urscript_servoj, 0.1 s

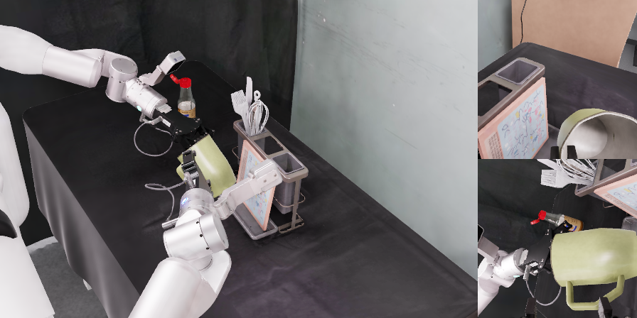R joints 4 52 -18 -121 118 32 -13, 399 -66 232, 47 84 -27, 22 -41 -89, 60. L joints -59 54 81 -90 -68 3 -29, 487 64 180, 38 -88 -29, -89 -43 14, 8. Camera 0 -828 931, 43 66 -61, 85 -53 1
servoj([0.0642, 0.9141, -0.3193, -2.1188, 2.0627, 0.5573, -0.2309]) # right
rq_move(38) # right
servoj([-1.0332, 0.9435, 1.4053, -1.5768, -1.1901, 0.0538, -0.4993]) # left
rq_move(227) # left

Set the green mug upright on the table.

servoj([0.2660, 0.8517, -0.4110, -2.0534, 1.9822, 0.6367, -0.3099]) # right
rq_move(37) # right
servoj([-1.1023, 0.9895, 1.4163, -1.6611, -1.1762, 0.2330, -0.4431]) # left
rq_move(255) # left
